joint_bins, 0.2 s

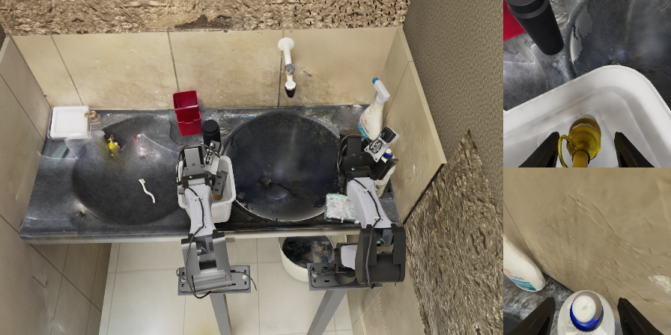R joints 0 61 40 -14 54 29, 283 -321 213, 48 -80 -36, -85 -52 3, 60. L joints 8 60 39 -33 18 23, 280 183 125, 59 -22 -78, -35 -94 1, 54. Camera -437 95 1290, 54 -2 -84, -4 -100 0

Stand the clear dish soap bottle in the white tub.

128 128 128 128 128 128 167 128 128 128 128 128 128 153
